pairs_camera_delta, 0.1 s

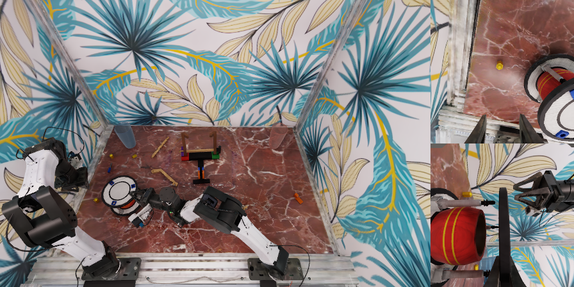R -345 212 845, -96 -22 14, 3 -62 -79, 9. L -534 178 811, -2 63 78, 96 -22 20, 36. Camera 911, 2 -63 -78

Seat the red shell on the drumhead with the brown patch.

R: position x=+0 y=+5 z=+5 rotation rx=-0.2 ry=+0.3 rz=-0.1 grip=-9 | L: position x=+0 y=+0 z=+0 grip=+1
